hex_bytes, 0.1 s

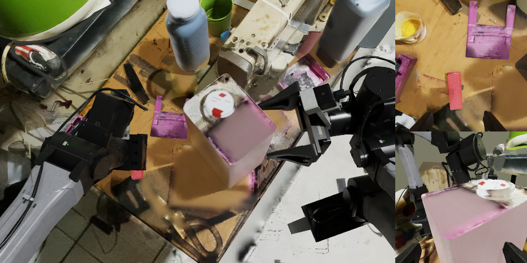R 85 643 204, -99 0 -14, -14 8 99, 89. L -186 745 200, 7 95 31, 100 -5 -7, 55. Camera 853, -6 95 30, 100 6 0

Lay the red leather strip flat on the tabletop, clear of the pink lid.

8008008008007F280A06E8057FE8188078027F568A
